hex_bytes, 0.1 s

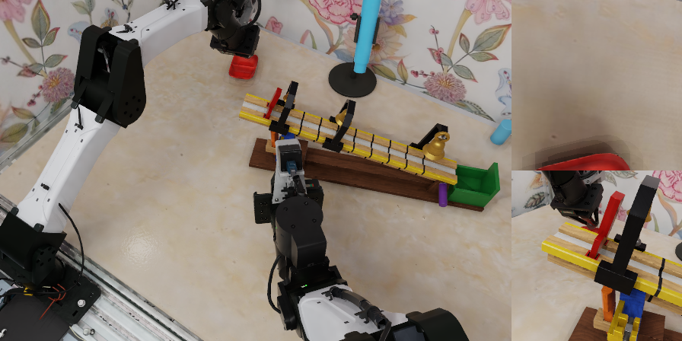R 37 563 382, -10 14 99, 100 -1 10, 0. L -27 670 785, 29 84 46, 92 -11 -38, 23. Camera 714, -1 83 55, 100 1 0

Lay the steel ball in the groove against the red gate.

800800800800800800FFF7DE8457A37B57FE85CFFF
